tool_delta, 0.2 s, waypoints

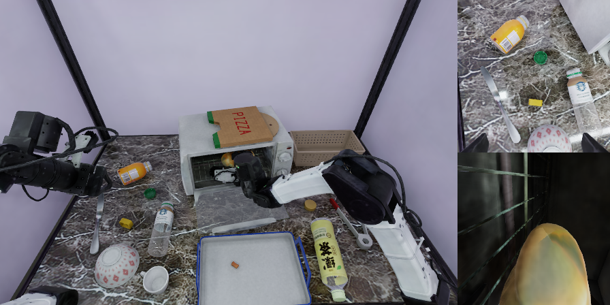R 27 592 633, -19 27 94, -5 -96 27, 72. L -341 448 405, 12 82 56, 98 -1 -19, 79. Camera 684, -1 66 75, 100 2 0

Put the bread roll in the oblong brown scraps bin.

R498495499501500499499 L499501499500500501501
